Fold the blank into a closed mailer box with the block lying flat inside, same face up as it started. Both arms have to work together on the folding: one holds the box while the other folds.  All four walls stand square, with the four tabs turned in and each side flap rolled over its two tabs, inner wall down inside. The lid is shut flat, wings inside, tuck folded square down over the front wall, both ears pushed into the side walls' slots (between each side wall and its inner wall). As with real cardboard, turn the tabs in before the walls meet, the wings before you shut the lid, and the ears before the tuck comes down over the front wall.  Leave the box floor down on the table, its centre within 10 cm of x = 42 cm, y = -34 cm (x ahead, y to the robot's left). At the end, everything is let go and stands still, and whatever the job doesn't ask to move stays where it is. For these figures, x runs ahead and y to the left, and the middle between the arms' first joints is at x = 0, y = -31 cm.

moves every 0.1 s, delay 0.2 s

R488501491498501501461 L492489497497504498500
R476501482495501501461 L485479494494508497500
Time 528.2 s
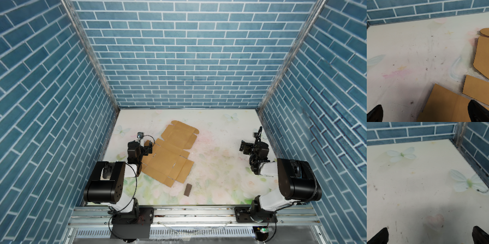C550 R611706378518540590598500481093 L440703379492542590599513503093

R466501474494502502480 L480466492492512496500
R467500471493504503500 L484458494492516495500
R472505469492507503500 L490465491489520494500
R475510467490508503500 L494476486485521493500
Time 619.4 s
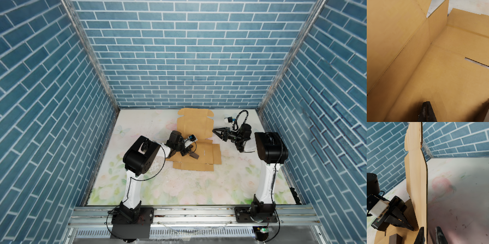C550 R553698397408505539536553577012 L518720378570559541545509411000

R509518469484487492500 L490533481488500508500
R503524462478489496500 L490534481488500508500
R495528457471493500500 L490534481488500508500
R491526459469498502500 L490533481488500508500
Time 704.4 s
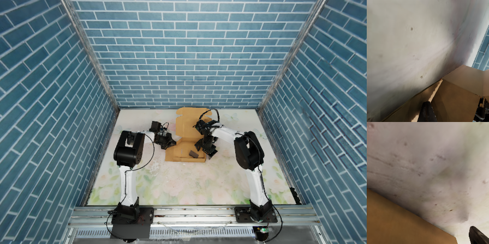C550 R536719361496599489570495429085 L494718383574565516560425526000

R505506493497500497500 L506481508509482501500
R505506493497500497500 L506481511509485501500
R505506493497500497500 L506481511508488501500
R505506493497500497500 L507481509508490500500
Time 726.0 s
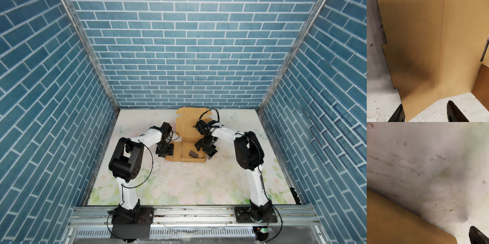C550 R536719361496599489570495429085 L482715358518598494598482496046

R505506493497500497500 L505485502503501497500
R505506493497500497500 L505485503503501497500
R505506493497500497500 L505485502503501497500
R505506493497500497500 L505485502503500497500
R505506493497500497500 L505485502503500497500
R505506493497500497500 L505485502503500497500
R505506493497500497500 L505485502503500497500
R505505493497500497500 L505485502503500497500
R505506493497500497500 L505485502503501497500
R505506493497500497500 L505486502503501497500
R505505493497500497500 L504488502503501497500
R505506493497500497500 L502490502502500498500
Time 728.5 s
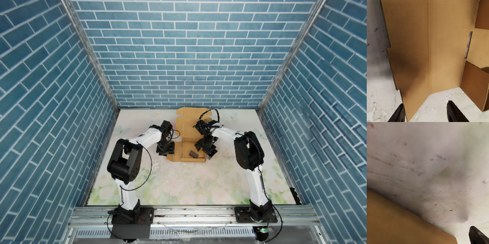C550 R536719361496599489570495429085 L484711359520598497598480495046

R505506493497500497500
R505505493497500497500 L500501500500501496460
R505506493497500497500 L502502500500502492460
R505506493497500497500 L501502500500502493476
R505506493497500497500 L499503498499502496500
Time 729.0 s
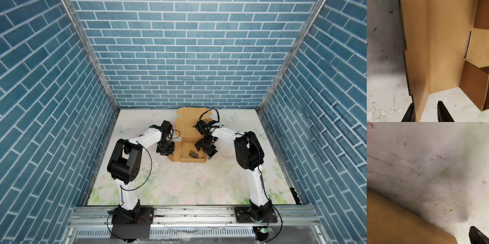C550 R536719361496599489570495429085 L485711359523597496597476495002

R505506493497500497500 L500504498500501497500
R505506493497500497500 L500504498
R505505493497500497500 L502496498500501501500
R505506493497500497500 L505489498500501504499
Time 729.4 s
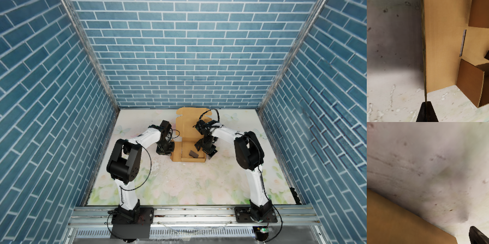C550 R536719361496599489570495429085 L485710359525597496597475494002

R505506493497500497500 L508483499500501506499
R505506493497500497500 L511479500501501507499
R505506493497500497500 L514481498500500508499
R505506493497500497500 L515483498500500508499
R505505493497500497500 L517488499500500510499
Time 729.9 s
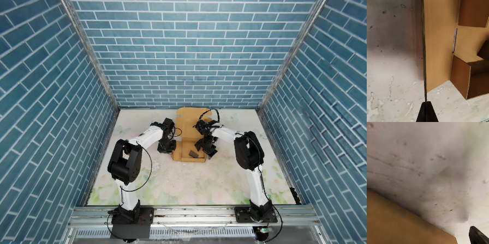C550 R536719361495599489570495428085 L488704359518598496598481494002

R506506493497500497500 L515494499500500512499
R506506493497500497500 L511500500499500515499
R506506493497500497500 L507503501500501515499
R506506493497500497500 L505504501500501514499
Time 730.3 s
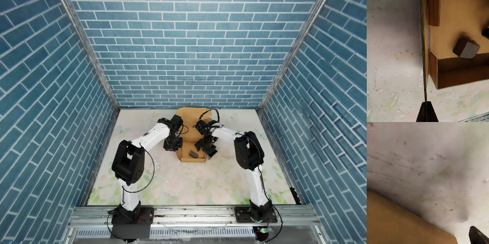C550 R536719361495599489570495428085 L497698358512599497599488494002

R506506493497500497500 L499505501500501511499
R506506493497500497500 L499505501500501509499
R506506493497500497500 L501505501500501508499
R506506493497500497500 L503505501500501509499
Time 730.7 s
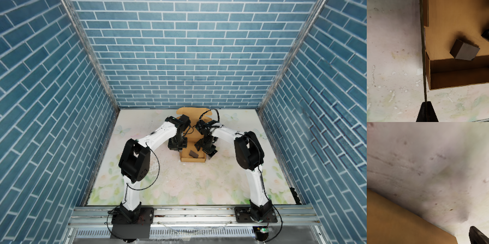C550 R536719361495599489570495428085 L499697358506600497600494494002

R506506493497500497500 L504506501500501509499
R506506493497500497500 L505506501500501508499
R506506493497500497500 L503506502500501507499
R506506493497500497500 L501506502500501506499
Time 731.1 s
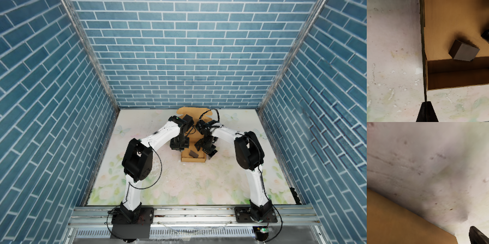C550 R536719361495599489570496428085 L501697358501600498600499494002

R506506493497500497500 L499507502500501505499
R506506493497500497500 L498507502500501504499
R506506493497500497500 L498507502500501504499
R506506493497500497500 L498507502500501504499
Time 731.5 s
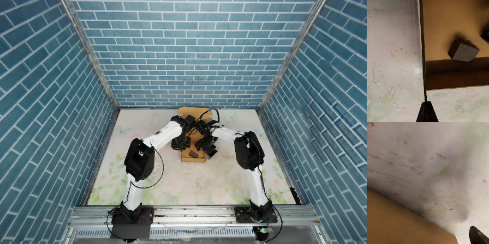C550 R536719361495599489570496428085 L502697358499600498600501494002

R506506493497500497500 L498507502500501504499
R506506493497500497500 L498507502499501504499
R506506493497500497500 L498507502500501504499
R506506493497500497500 L498507501500501503499
R506506493497500497500 L498507501
R506506493497500497500 L498507501
R506506493497500497500 L498503501499501503540
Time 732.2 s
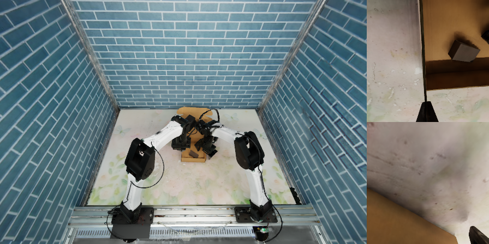C550 R536719361495599489570496428085 L502697358498600498600502494002

R506506493497500497500 L498499501499501503540
R506506494497500497500 L498489501499501503531
R506506494497500497500 L495483500498501503508
R506506494497500497500 L489483501501501504500
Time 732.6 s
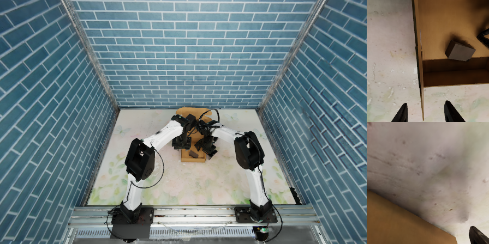C550 R536719361495599489570495428085 L503693359499600500600501494044

R506505494497500497500 L482487502504501505500
R506505494497500497500 L472494506511500505500
R506506494497500497500 L464492512519500504500
R506506494497500497500 L462490518525500502500
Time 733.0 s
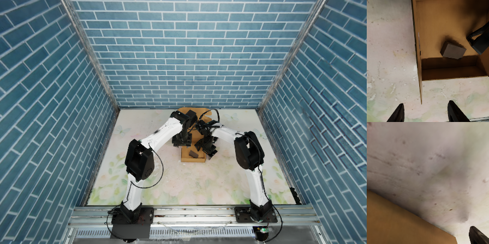C550 R536719361495599489570495428085 L502688359499600503600501493047

R506505494497500497500 L463489528530500501500
R506506494497500497500 L466491534532500500500
R506506494497500497500 L468493535532500501500
R505505494497500497500 L473502533528500501500
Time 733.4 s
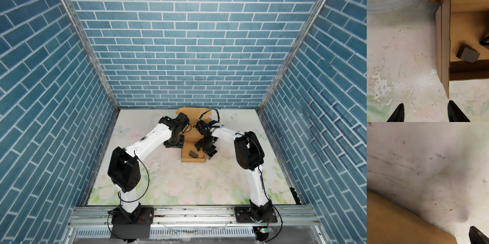C550 R536719361495599489570495428085 L490685360499597525600503493047

R506505494497500497500 L479509531524500501500
R506506494497500497500 L487510525517500501500
R506506494497500497500 L492511521512500501500
R506506494497500497500 L495509517509499501500
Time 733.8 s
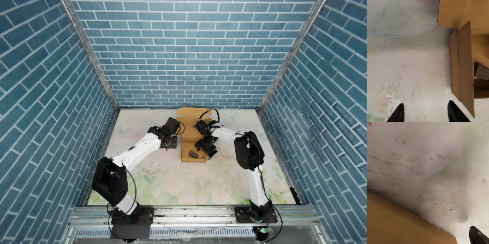C550 R536719361495599489570495428085 L483689365499590543600504494047

R506506494497500497500 L494512513507499501500
R505505494497500497500 L493513510505499501500
R506506494497500497500 L493513509505499502500
R506505494497500497500 L493512508504498502500
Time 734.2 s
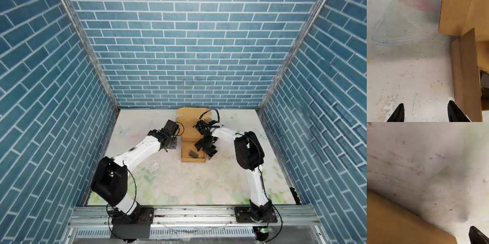C550 R536719361495599489570495428085 L484691367501588547600503493047

R506505494497500497500 L493512507504498502500
R505506494497500497500 L492513507503498502500
R506506494497500497500 L492513506503498502500
R506505494497500497500 L492510506503499502500
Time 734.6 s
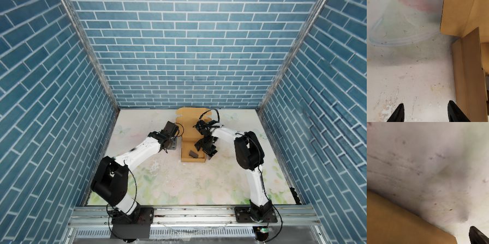C550 R536719361495599489570495428085 L483693367501588548600503493047

R506505494497500497500 L493508506502499502500
R505506494497500497500 L493507506502499502500
R505506494497500497500 L493506505502498502500
R506505494497500497500 L493506505502498502500
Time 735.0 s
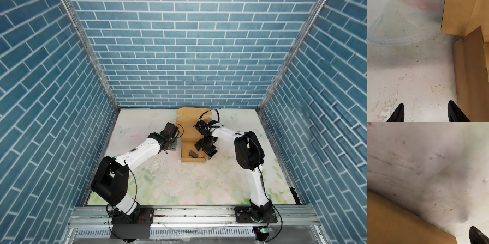C550 R536719361495599489570495428085 L483694368501587549600503493047

R506506494497500497500 L493507505502498502500
R506505494497500497500 L493507505502498502500
R506505494497500497500 L493507505502498502500
R506506493497500497500 L493507505502498503500
R506506494497500497500 L492507505502498503500
R506506494497500497500 L493506504
R506506494497500497500 L494506503
R506505494497500497500 L494507503
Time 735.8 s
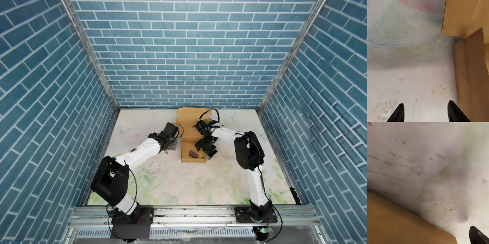C550 R536719361495599489570495428085 L483694368501587550600503494047

R506505494497500497500 L494507503
R506506494497500497500 L494507503
R506506494497500497500 L494507502
R506506494497500497500 L494507502
R506505494497500497500 L495506502
R505505494497500497500 L496504502
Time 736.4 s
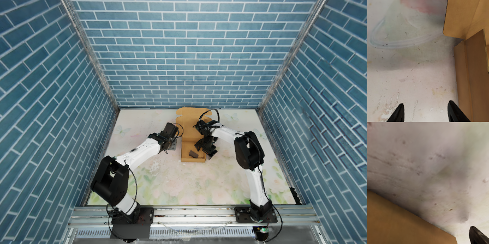C550 R536719361495599489570495428085 L483695368500587550600504494047

R506505494497500497500 L496504502
R506506494497500497500 L497504502
R505506494497500497500 L497504501
R506506494497500497500 L498504501
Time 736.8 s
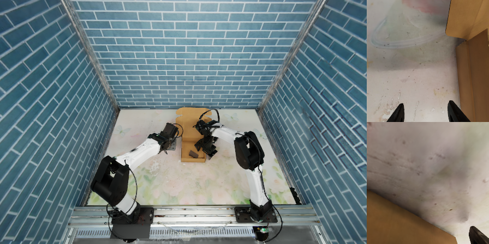C550 R536719361495599489570495428085 L482695369499586551600504495047

R506505494497500497500 L498504501
R506506494497500497500 L498504501
R506506494497500497500 L505494500
R505505494497500497500 L512484500499499501500
R506505494497500497500 L525481500
R506505494497500497500 L536481500
R505506494497500497500 L540492497
R506505494497500497500 L536501495497497501500
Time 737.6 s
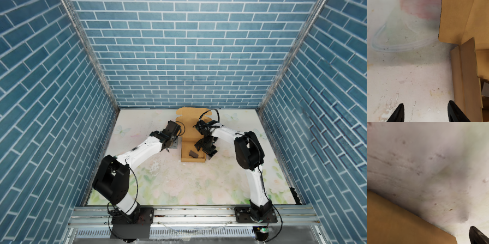C550 R536719361495599489570495428085 L489689370500585552600504494047

R506505494497500497500 L522503496498496501500
R506506494497500497500 L515507497499496501500
R506506494497500497500 L512510499499496501500
R506506494497500497500 L510508500500497501500
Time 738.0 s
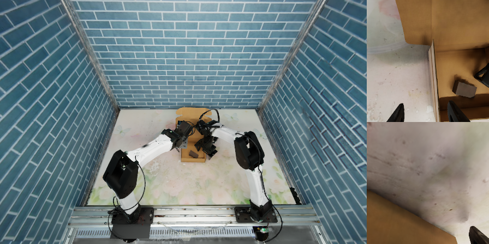C550 R536719361495599489570495428085 L498691369499586551600505494047

R505505494497500497500 L508511501
R506505494497500497500 L505509503
R506506494497500497500 L504510503
R506506494497500497500 L503511501
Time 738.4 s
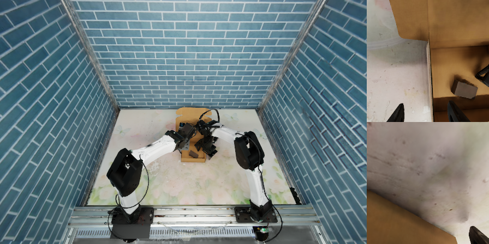C550 R536719361495599489570495428085 L501693369498586551600505495047

R506506494497500497500 L502514500
R506505494497500497500 L502514499
R506505494497500497500 L502515499
R506506494497500497500 L501515499
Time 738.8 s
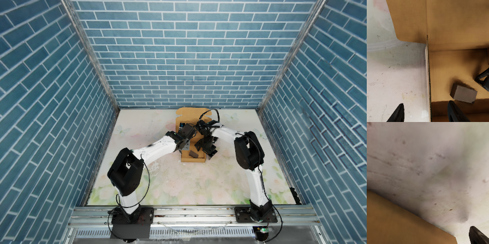C550 R536719361495599489570495428085 L501696369498586551600505496047

R506505494497500497500 L502515499
R506505494497500497500 L502512499
R505506494497500497500 L502509499
R506505494497500497500 L502507499
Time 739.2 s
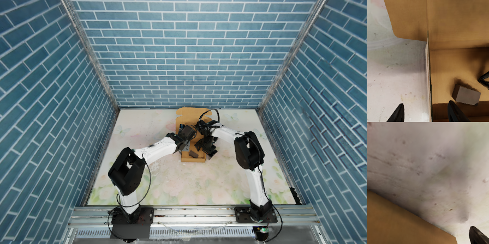C550 R536719361495599489570495428085 L501699369498586551600505496047

R506505494497500497500 L501506499
R505505494497500497500 L501506498
R506506494497500497500 L500505498
R506505494497500497500 L500504498
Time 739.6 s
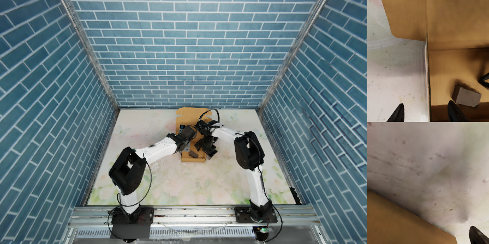C550 R536719361495599489570495428085 L501699369498586551600505496047

R505505494497500497500 L500504498
R506506494497500497500 L500504498
R506506494497500497500 L500504498
R506506494497500497500 L500504498
R506505494497500497500 L500504498
R505505494497500497500 L500504498
R506506494497500497500 L500503498
R506506494497500497500 L500502499
R506505494497500497500
R505505494497500497500
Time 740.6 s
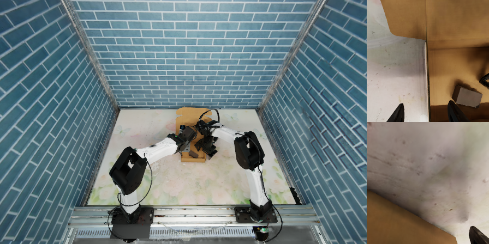C550 R536719361495599489570495428085 L501700369497586551600505496047

R506506494497500497500
R506506494497500497500
R506506494497500497500 L500500500499500500460
R505505494497500497500 L500500500499500500460
R505505494497500497500 L500500500499500500473
R506506494497500497500 L500499500500500500494
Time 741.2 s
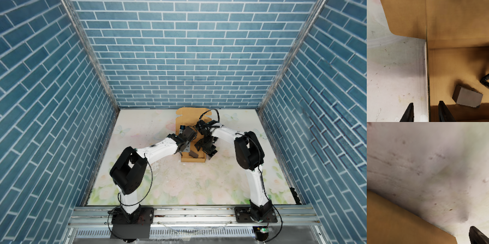C550 R536719361495599489570495428085 L501700369497586550600506496006

R506506494497500497500
R506505494497500497500
R506505494497500497500
R506506494497500497500
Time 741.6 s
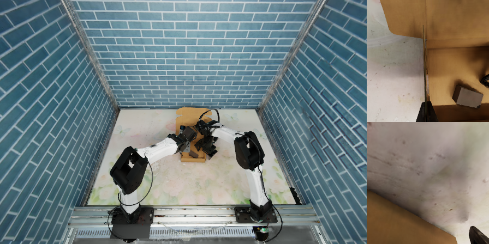C550 R536719361495599489570495428085 L501701369497586551600505497002

R506506494497500497500
R506506494497500497500
R506506494497500497500
R506506494497500497500 L497499499
R506505494497500497500 L494498498
R505505494497500497500 L494499498
R506505494497500497500 L494499498
R506506494497500497500 L495499497
R506506494497500497500 L496499497
R506506494497500497500 L496499497
R506506494497500497500 L496499497
R506505494497500497500 L496499497
R506506494497500497500 L496499497
R505505494497500497500 L496499497
R506506494497500497500 L496499497
R506506494497500497500 L496499497
R506506494497500497500 L496499497
R506506494497500497500 L497499497
R506505494497500497500 L499499497
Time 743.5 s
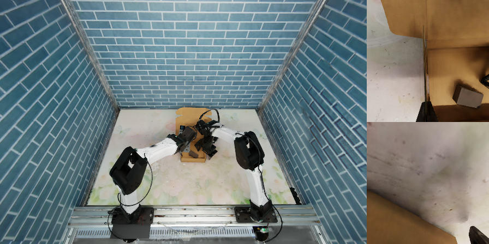C550 R536719361495599489570495428085 L501701369497586551600505497002

R506505494497500497500 L499499498
R506506494497500497500 L499499498
R506506494497500497500 L499499498
R506506494497500497500 L500499498
R506505494497500497500 L500499498
R506505494497500497500 L499499498
R506505494497500497500 L499499499
R506506494497500497500 L499499499
R506506494497500497500 L500499498
R506506494497500497500 L500499498
R506506494497500497500 L500499498
R506505494497500497500 L498496499499500500540
R506505494497500497500 L497493500499500500540
R506506494497500497500 L498483501500500499532
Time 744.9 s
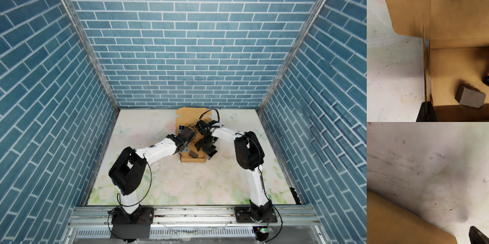C550 R536719361495599489570495428085 L500701368497586550600506497016

R506506494497500497500 L501471503501501498508
R506506494497500497500 L495462505502500497500
R506506494497500497500 L489457508503500496500
R506506494497500497500 L479469508503500496500
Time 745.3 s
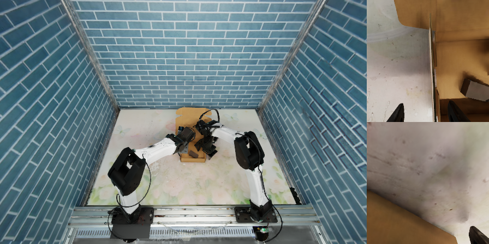C550 R536719361495599489570495428085 L498698367494588548600509496048

R506505494497500497500 L476482506502501496500
R506505494497500497500 L478493505501502497500
R506505494497500497500 L484500503501502498500
R506505494497500497500 L494502505502502497500
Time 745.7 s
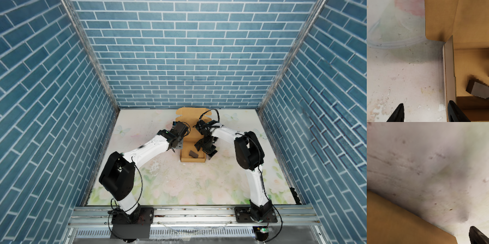C550 R536719361495599489570495428085 L488692368494587549600508498048

R506506494497500497500 L500502507503502496500
R506505494497500497500 L503500509504502495500
R506506494497500497500 L504499510504501495500
R506505494497500497500 L504498510505501495500
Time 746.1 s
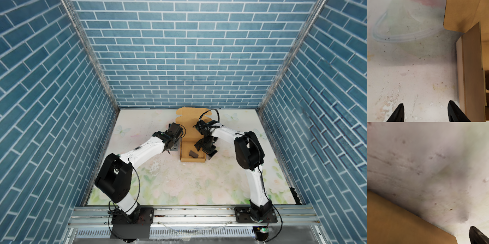C550 R536719361495599489570495428085 L483696367493588546599510496048

R506506494497500497500 L505497510505501495500
R506506494497500497500 L504498509505501495500
R506506494497500497500 L505495510505501495500
R506505494497500497500 L506493510505500495500
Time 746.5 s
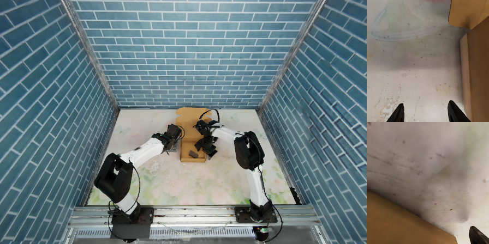C550 R536719361495599489570495428085 L482699366494588546599509496048

R506505494497500497500 L507491510505500495500
R506506494497500497500 L507490510504500495500
R506506494497500497500 L507491509504500495500
R506505494497500497500 L507491509504500495500
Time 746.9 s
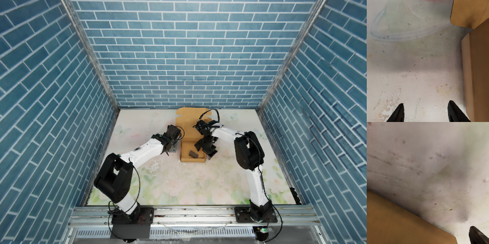C550 R536719361495599489570495428085 L482699367494588547599509496048

R506505494497500497500 L507491509504500495500
R506505494497500497500 L507491509504500495500
R506505494497500497500 L506491508504500495500
R506506494497500497500 L506491508504500496500
R506505494497500497500 L506491508504500496500
R506505494497500497500 L506491508504500496500
R506506494497500497500 L506491508504500496500
R506506494497500497500 L506491508504500496500
R506506494497500497500 L506492508503500496500
R506506494497500497500 L505493506503500497500
R506505494497500497500 L504495505502500497500
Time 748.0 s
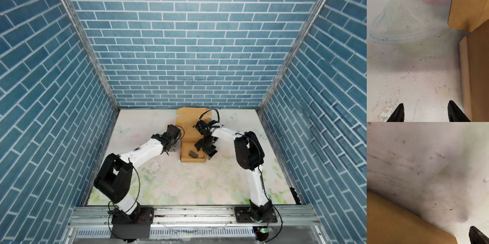C550 R536719361495599489570495428085 L483698368496587549600507496048

R506505494497500497500 L503495504
R506505494497500497500 L503496504
R506505494497500497500 L502496503
R506506494497500497500 L502496503
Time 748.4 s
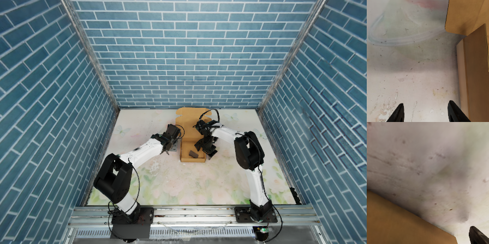C550 R536719361495599489570495428085 L484698368497587549600506496048

R506506494497500497500 L502496503
R506505494497500497500 L502497503
R506505494497500497500 L502497503
R506505494497500497500 L502496503
R506505494497500497500 L502496503
R506505494497500497500 L515496501
R506506494497500497500 L528496500
R506506494497500497500 L536498502
R506506494497500497500 L538504504
R506505494497500497500 L530515507500497502500
R506505494497500497500 L524520509501496503500
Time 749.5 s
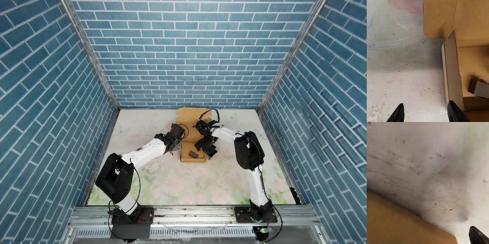C550 R536719361495599489570495428085 L495696368501586551600503493048

R506506494497500497500 L520523514502496503500
R506506494497500497500 L520522518504496501500
R506505494497500497500 L517523521506496500500
R506505494497500497500 L514522521506497500500
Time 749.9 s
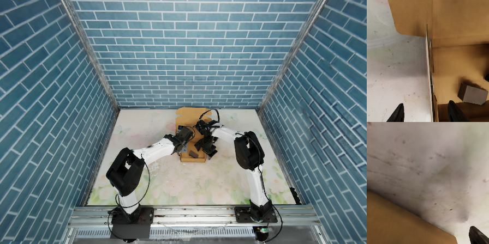C550 R536719361495599489570495428085 L500703370498586551600505494048

R506505494497500497500 L510516517505498500500
R506505494497500497500 L506517513504498500500
R506505494497500497500 L503518511503498501500
R506506494497500497500 L500521509502498502500
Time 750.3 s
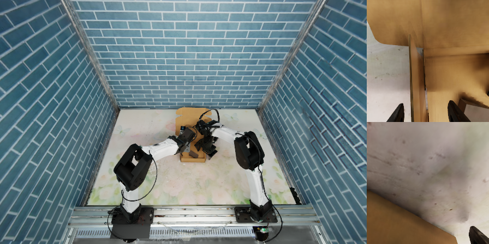C550 R536719361495599489570495428085 L503706374499584554600504495048

R506506494497500497500 L498524505501498503500
R506505494497500497500 L496525502500499503500
R506505494497500497500 L495529500498499504500
R506506494497500497500 L494531499497499505500
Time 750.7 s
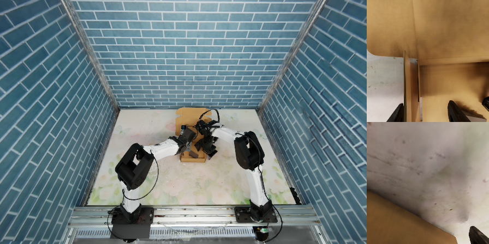C550 R536719361495599489570495428085 L504707376502581558600501496048

R506506494497500497500 L495532498496500504500
R506505494497500497500 L496532498496500504500
R506505494497500497500 L497529498496501503500
R506506494497500497500 L500527497496501502500
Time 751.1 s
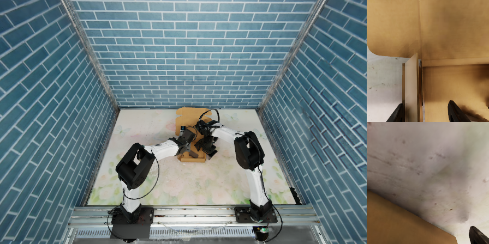C550 R536719361495599489570495428085 L502709377499580560600504498048

R506505494497500497500 L501526495495501502500
R506506494497500497500 L501526494494501502500
R506506494497500497500 L501526494494501502500
R506505494497500497500 L501526494494501502500
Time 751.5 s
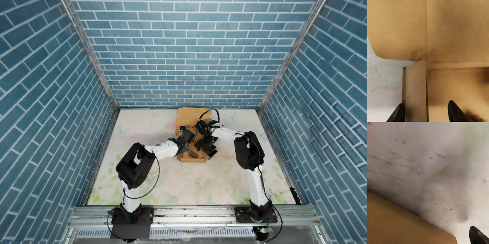C550 R536719361495599489570495428085 L502709378498580561600504498048

R506506494497500497500 L501526494494501502500
R506506494497500497500 L501526494494501502500
R506505494497500497500 L501526494494501502500
R506505494497500497500 L503524493494502501500
R506505494497500497500 L505521493494502500500
